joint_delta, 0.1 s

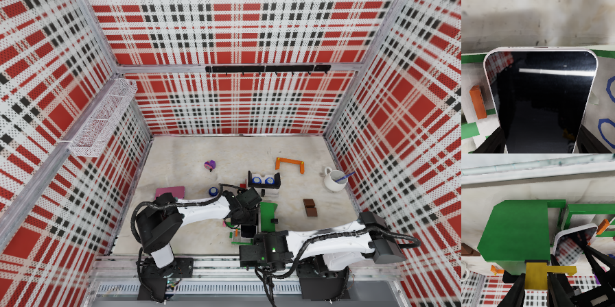R joints 92 84 59 -69 31 -83, 81 -81 122, 50 -5 -86, 8 100 -1, 20. L joints -60 99 61 -33 5 -56, 171 -24 56, 9 -33 -94, -11 -94 32, 71. Camera -122 51 885, 63 0 -77, 0 -100 0

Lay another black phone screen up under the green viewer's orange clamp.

R500500500500500500487 L498514488509502502488
